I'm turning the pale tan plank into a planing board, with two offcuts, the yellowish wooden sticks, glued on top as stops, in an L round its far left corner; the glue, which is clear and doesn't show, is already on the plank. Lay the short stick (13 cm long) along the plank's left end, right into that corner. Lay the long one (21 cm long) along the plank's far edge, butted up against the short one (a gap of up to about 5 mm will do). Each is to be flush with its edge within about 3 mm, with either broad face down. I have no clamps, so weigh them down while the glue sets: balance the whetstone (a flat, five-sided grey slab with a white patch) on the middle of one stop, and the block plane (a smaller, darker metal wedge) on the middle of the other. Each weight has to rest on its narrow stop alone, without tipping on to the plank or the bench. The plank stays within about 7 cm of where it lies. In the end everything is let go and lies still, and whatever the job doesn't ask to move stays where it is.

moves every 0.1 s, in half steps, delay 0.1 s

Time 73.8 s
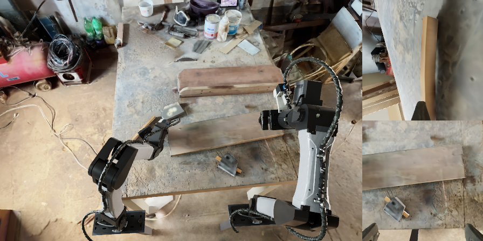C560 R580666346496587549600500507093 L450736374457553573545583466000

L502508476492496503500
L498490482483500486514
L493472491475502466512
L498474500467506443522
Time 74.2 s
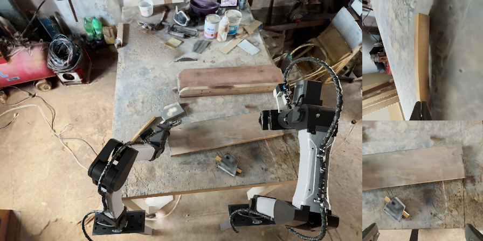C560 R580666346496587549600500507093 L451735372458557571546581463008

L498490502459508429513
L505526489447512423519
L516550478438518419513
L526552473438520415518
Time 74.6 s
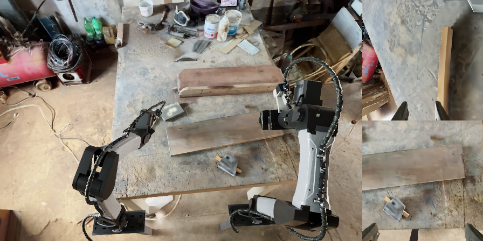C560 R580666346496587549600500507093 L447727377479574564568558455034

L532548475440520413512
L535552471445518425512
L539554464450518434506
L540548460461516453500
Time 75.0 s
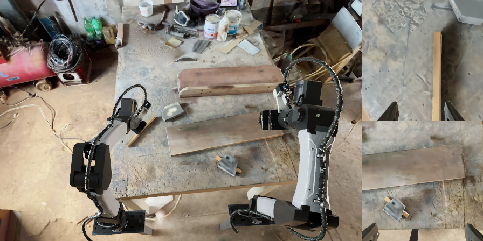C560 R580666346496587549600500507093 L446728379510587548579522443052

L537536464471512469500
L529528471480508480500
L522524480485506485500
L517524484487506489500
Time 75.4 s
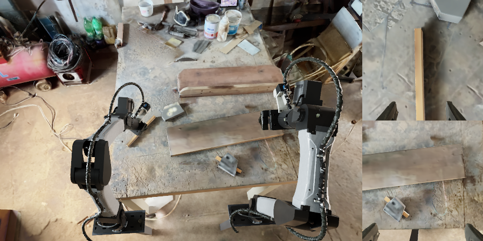C560 R580666346496587549600500507093 L448730376522589539579507439054

L515524485487504489500
L511522487489504493500
L507514491493502495500
L504506496
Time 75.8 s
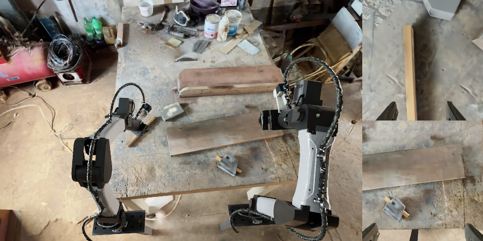C560 R580666346496587549600500507093 L450733374526590535578501438054

hold
hold
hold
hold
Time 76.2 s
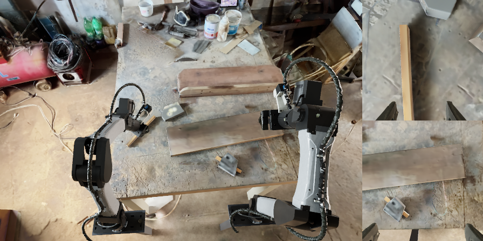C560 R580666346496587549600500507093 L451733374528590534578500437054

L502502498500498502493
L507506493500496502493
L509510491500494502495
L511514489500494502500
L511518489500494502500
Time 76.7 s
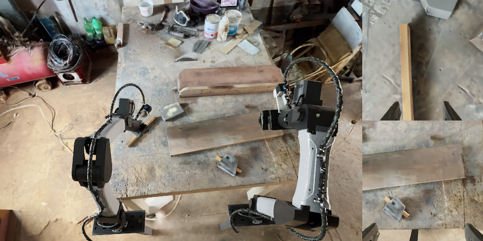C560 R580666346496587549600500507093 L451734374528590534579499438047

L509518493502494502500
L506518497502494502500
L502520500502494504500
L502520500
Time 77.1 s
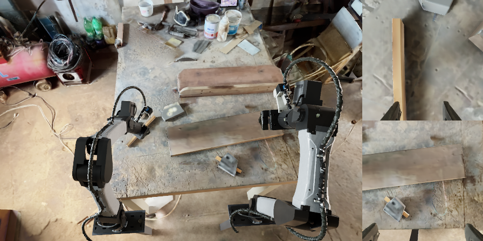C560 R580666346496587549600500507093 L452736373528590534579498439047

L502524498
L502524496
L502522496
L502518496
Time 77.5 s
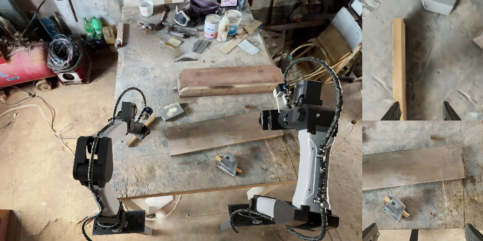C560 R580666346496587549600500507093 L452738373527590535580499440047

L501516494
L501514494
L501514492
L501512492
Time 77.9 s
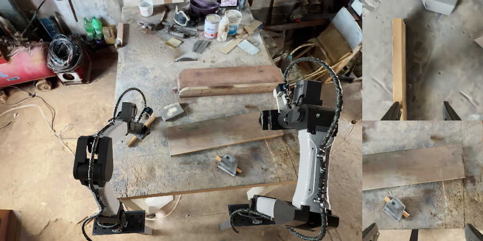C560 R580666346496587549600500507093 L452738373527590535580499440047

L501512492
L501512492
L501512492
L499510490
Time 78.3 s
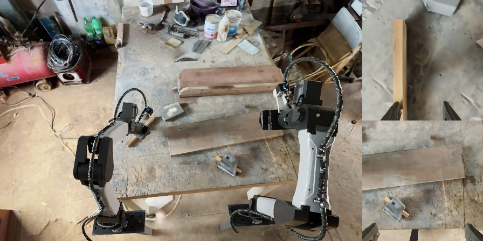C560 R580666346496587549600500507093 L452739374526589537580501441046

L499510488
L499510488
L499510488
L499510488
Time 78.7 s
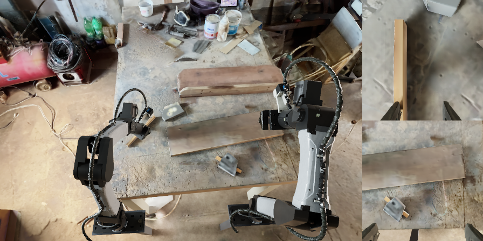C560 R580666346496587549600500507093 L452739374526589537580501441046

L499510488494500501488
L499510488494500501488
L501510486494502499494
L503510486494502499500
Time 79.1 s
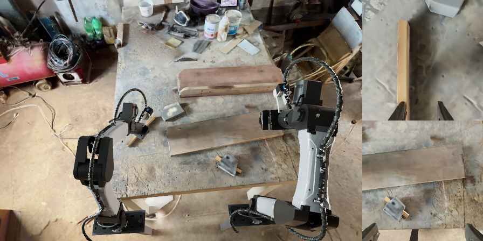C560 R580666346496587549600500507093 L452739374525589538581503441035

L503510486494502499500
L503510486494502499500
L503508486494502499487
L505508486494502499487
L507510485494502499481
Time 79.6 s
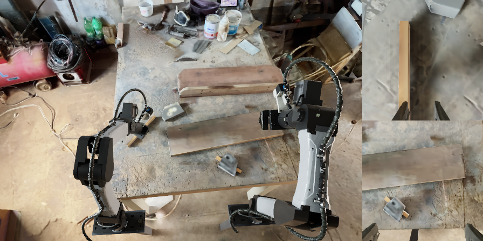C560 R580666346496587549600500507093 L452739375525589538581503441026

L506510483494500499488
L505508487496500500484
L505490510506498499489
L508474525512498499500
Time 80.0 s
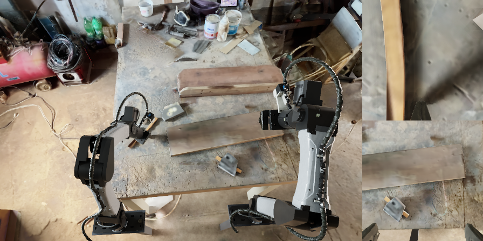C560 R580666346496587549600500507093 L453743368526592529580497440001

L511472527514498501500
L508462525514500501500
L505452528514500501500
L497444530514498501525
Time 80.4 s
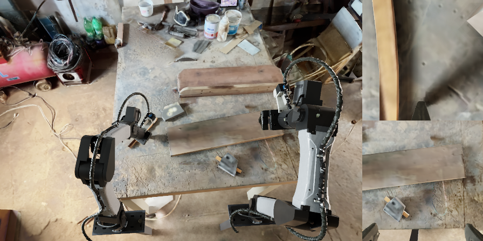C560 R580666346496587549600500507093 L454744367526592529580496440000

L491436535514498501525
L482436544516498500540
L475434557520498500524
L474438563522498500518
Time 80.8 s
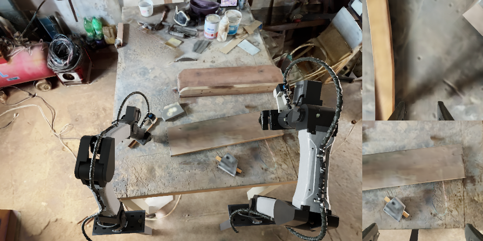C560 R580666346496587549600500507093 L454743366526593525580494440042

L474444563524500500507
L483450556522500500500
L491454549520502500500
L495456549520502500500
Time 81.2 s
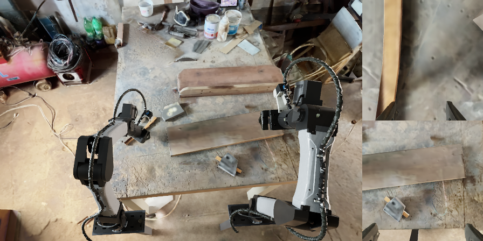C560 R580666346496587549600500507093 L451741368526593527581495441054

L495456549520502500500
L495458549520502500500
L494458547520500500500
L494464541518500500500
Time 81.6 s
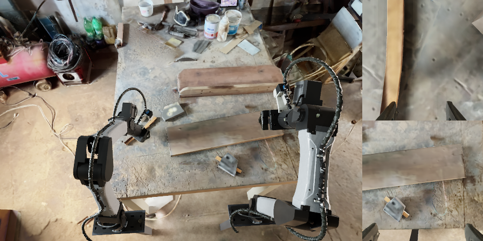C560 R580666346496587549600500507093 L451739370526592528580496440054

L497476528514500501500
L498482518510500499500
L499486512508500499500
L499488508
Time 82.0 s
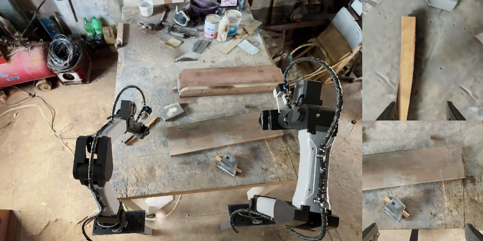C560 R580666346496587549600500507093 L451737373526591532580499440054

L501488506
L502490502
L502492502
L502494500
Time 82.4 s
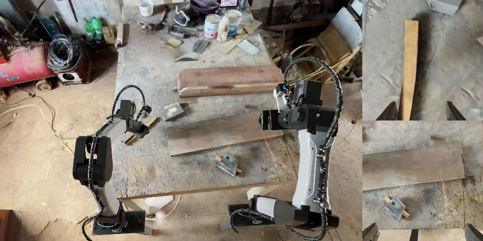C560 R580666346496587549600500507093 L451736374526590534580500440054

hold
hold
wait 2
L492504503498510500500
L485506509498518500500
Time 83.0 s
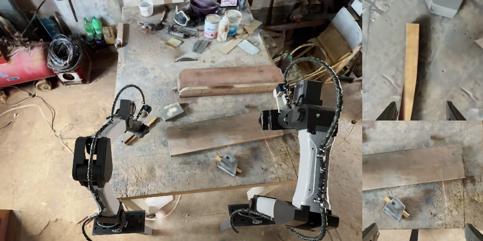C560 R580666346496587549600500507093 L451735374526590535580500440054

L479508512498524500500
L479520508496524500500
L487538493490522501500
L495546484486518501500
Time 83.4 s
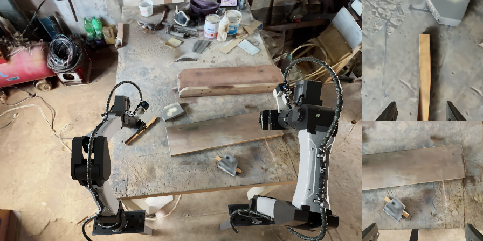C560 R580666346496587549600500507093 L447731379529588538575504434054

L500548484486514501500
L501550488488508501500
L499554488490506501488
L499554488490502499488
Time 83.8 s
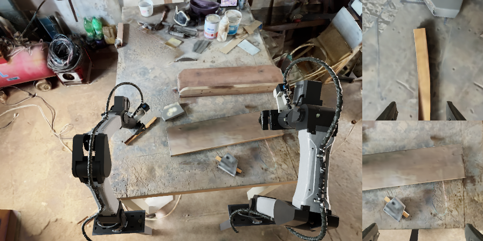C560 R580666346496587549600500507093 L447734378530589534571503429051

L499554490490502499494
L499556486490502499500
L498556482488502499500
L498554480488500499500
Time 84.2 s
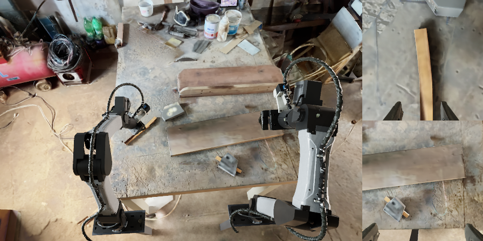C560 R580666346496587549600500507093 L447736379531589535570504429043

L498550482488500499500
L498546480488500499500
L498544480488500499500
L498544480488500499500
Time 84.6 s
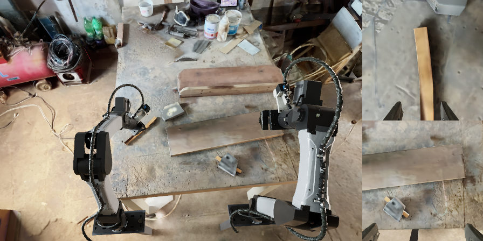C560 R580666346496587549600500507093 L447737379531589535570504429043

L498544480488500499500
L498538480488500499500
L499524488492500501500
L500506496
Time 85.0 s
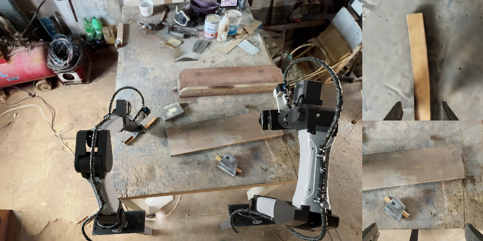C560 R580666346496587549600500507093 L447743377531590531570500429043

hold
hold
R489522493493492495500 L500498498500500500460
R477544486489482489500 L500498498500500500460
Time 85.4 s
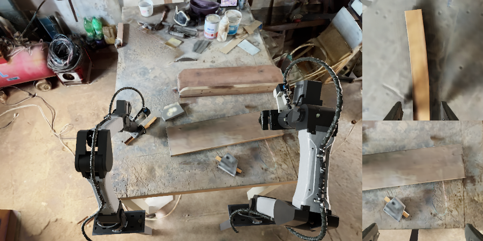C560 R580666346496587548600500507093 L447743377531590530570500429032

R457584474478466482500 L500498498500500500480
R445604467473452474500 L500498498500500500482
R438620462471442471500 L500484498500500500482
R436628464471436471500 L500470498500500500482
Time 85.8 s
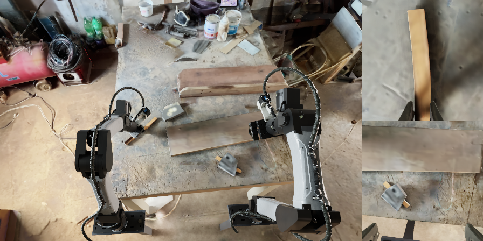C560 R572681341495594534597496525093 L447743377531590530570500429019

R436632464472434475500 L500450500
R437630466472432477500 L500428502
R437630470470432483500 L513404507504504502490
R437634472469432487500 L527386512508508501490
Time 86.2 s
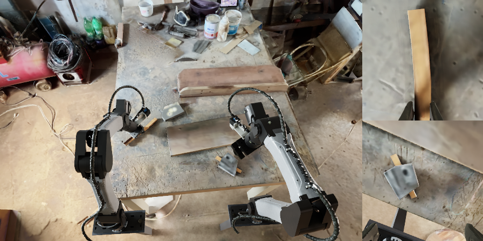C560 R560703333497599513581495559093 L447741375531591527570497429019

R454622480477448492500 L576406515508520503490
R469606489487464495500 L622436511504532504490
R484578500498480498500 L653466506500542504490
R490562505502488500500 L657486503498542504490
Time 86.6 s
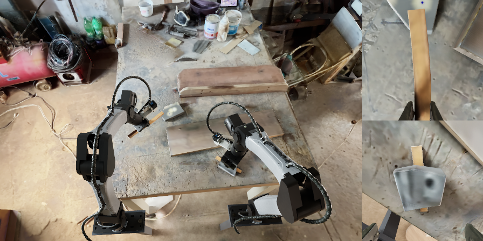C560 R554723330501600499563500577093 L459728378534590527561500421019

R495536507502492502500 L647502506496540504490
R496520502 L643506505496540504490
R498508498 L643500509500540504490
R499506492 L649496508502542502490
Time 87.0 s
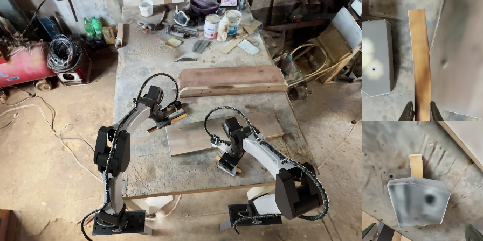C560 R553729331500600502561499579093 L485728379539591517540500409019

R501506488494498499500 L639494505502538500490
R503506486494498497500 L627498502500536500490
R503506486494498497500 L586510494496526500490
R501506488494498499500 L555520491496518500490
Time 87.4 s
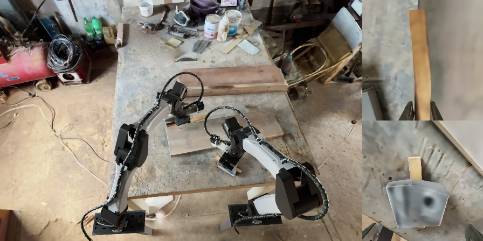C560 R552729332499600503561498579093 L509728382542590511520503402019

R501504490 L523528486494510501490
R501502494 L508528495
R502500496 L508524501
L508526501
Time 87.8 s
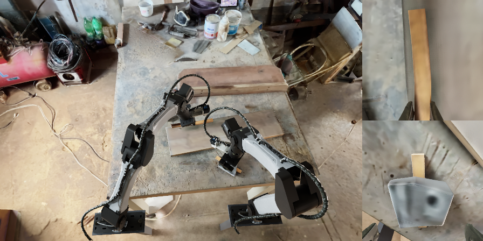C560 R553729330500600501560499580093 L513731380541591507515501401019

L508526501
L506524501
L508518503
L508512503
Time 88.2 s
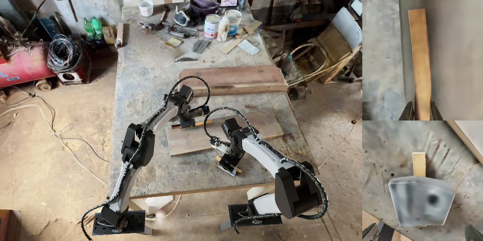C560 R553729330500600500560500580093 L512734380541591507515500401019

L508510503
L508510503
L508510501
L506508501
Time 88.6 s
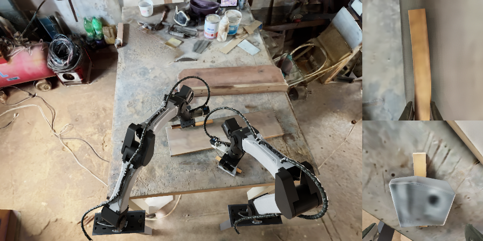C560 R553729330500600500560500580093 L513734380542591507515501401019

L504504500
hold
hold
hold
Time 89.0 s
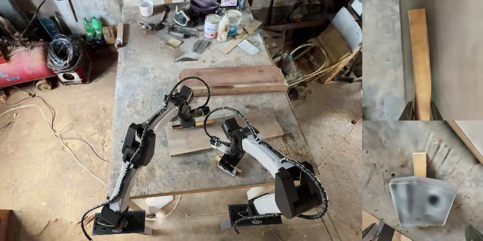C560 R553729330500600500560500580093 L513735380542590507514501401019

hold
R498512500 L494500503
R498526500 L489500507500498500490
R496538500502500502500 L485502509
R494540503 L481502514500494500490
R493534509508502503500 L479504514
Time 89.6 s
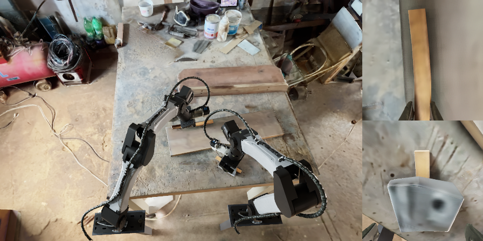C560 R553733329500600498560501580093 L513735380542590507514501401019

R491530513508502503500 L481506512
R491526513508502501500 L487506509
R491522513506500501500 L493506507
R493518511 L494506505
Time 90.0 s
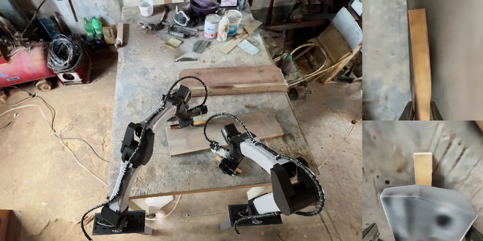C560 R553738328500600500560500580093 L511736382542590507516501401019

R495516511 L494508505
R495512509 L494508503
R495510507 L494506505
R497506506 L494504505
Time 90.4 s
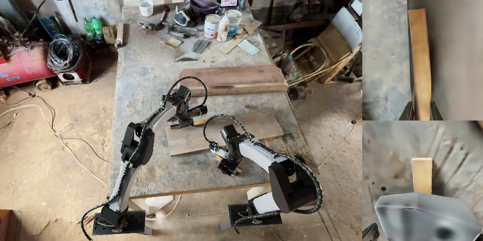C560 R553740329499600501560500580093 L511736382542590508516501401019

R496504504 L494504505
R496504504 L494502505
R496502504 L494502505
R498502502 L494502505
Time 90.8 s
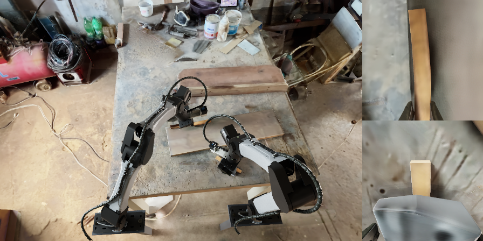C560 R553741330499600501560499580093 L511737382542590507516501401019

L496500502
hold
hold
hold
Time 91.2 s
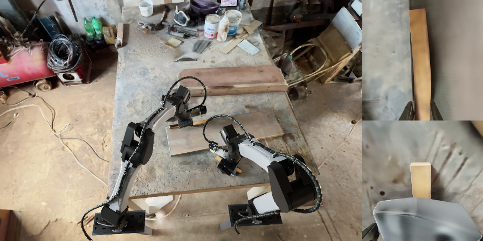C560 R552741330499600502560499580093 L510737382542590507517500401019

L500498500500500500536
L500498500500500500536
L500498500500500500528
hold
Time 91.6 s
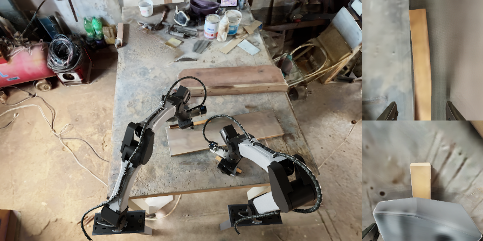C560 R552741330499600502560499580093 L510737382542590507517500401053

hold
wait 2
R500500500500500500460 L500496500
R500500500500500500460 L500494500
R500500500500500500460 L500480500
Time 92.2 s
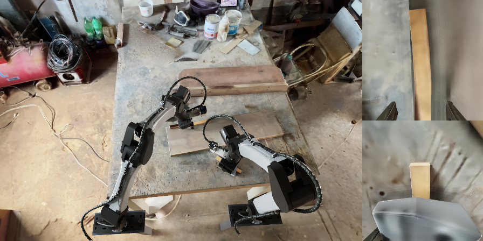C560 R552741330499600502560499580075 L510737382542590507517500401054

R500500500500500500460 L500466500
R500488500500500500460 L500444502
R500476500 L500430500
R500458500 L497410494
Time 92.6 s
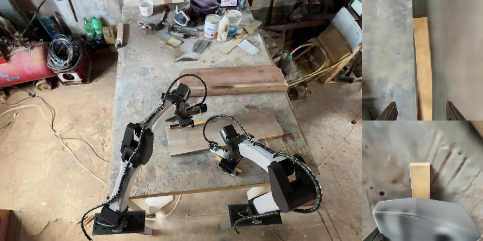C560 R552741330499600502560499580075 L511732383543590508517501401054

R500442500 L493398489
R495408509 L452402464489490509500
R488380523508498503490 L414416440481482516500
R459388558511482505490 L367448412472474523500
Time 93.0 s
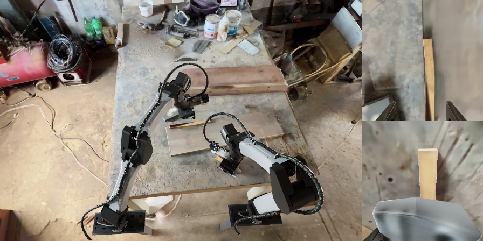C560 R553736328501600497560502580075 L510716384544589511518503402054

R437414578508468503490 L343444408476466524500
R418450594504454502490 L337438411484464524500
R411474601502448500490 L342440416490462525500
R411478603504446502490 L345452416492462525500
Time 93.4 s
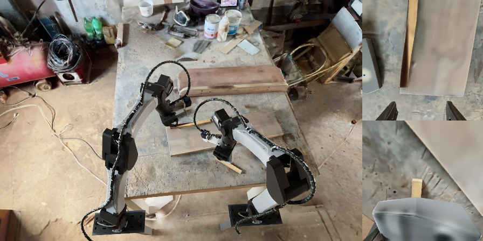C560 R543726340500600499548500588075 L487711370533595503533491406054

R410472607506444501490 L345462414490462527500
R410468609508442503490 L343466412489462529500
R410468609506442503490 L343464412489464529500
R413470605506442501490 L343466406489464529500
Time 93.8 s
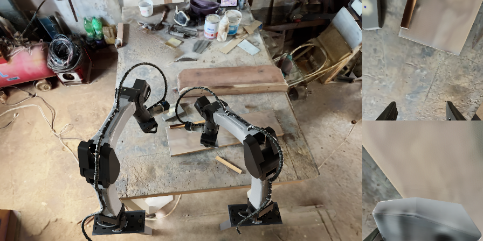C560 R527727358501600500523500597075 L463705359522598503552491415054

R417470598504442502490 L342466402489464531500
R422470590502444500490 L352468403491466529500
R429470579502446500490 L361470409491470529500
R458484546500460500490 L394480424492478525500
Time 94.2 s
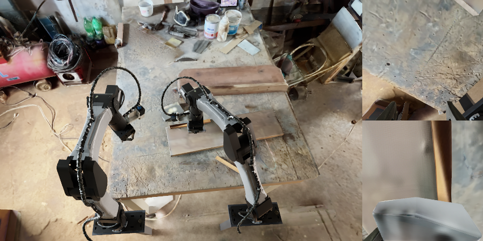C560 R512728376500600502497498600075 L439701347510599503569495428054

R485496511498472498490 L422488437492486521500
R510498483493484495490 L458496456493496515500
R509496487498490498490 L477496468495500511500
R504494498502492502490 L486494475497502508500
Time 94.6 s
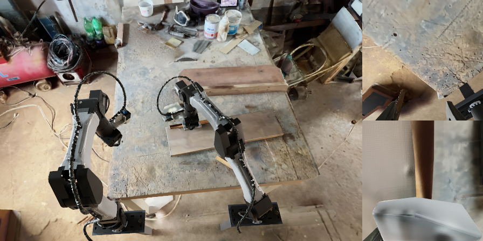C560 R508732380501600500484500599075 L428700341503600501576498435054

R499484506506494503490 L490492477497502506500
R497472508507496505490 L490492477497502506500
R497472508507496505490 L492492477497502506500
R497472508507496505490 L492492481
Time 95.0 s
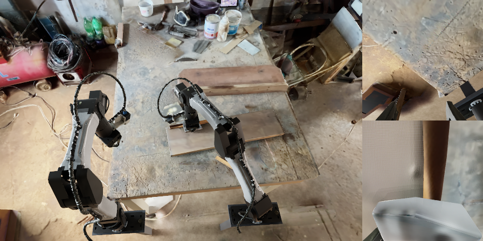C560 R509734379502600498483502599075 L427700340502600500576499435054

R497472508507496505490 L495494486
R497472508507496505490 L497498494
R497472506507498505490
R497472506507498505490
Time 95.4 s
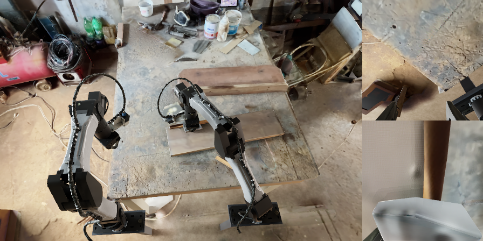C560 R509734379502600499482502598075 L426699338500600499575500434054

R497476506507500505490
R497480506504500504490
R498478504
R498480504
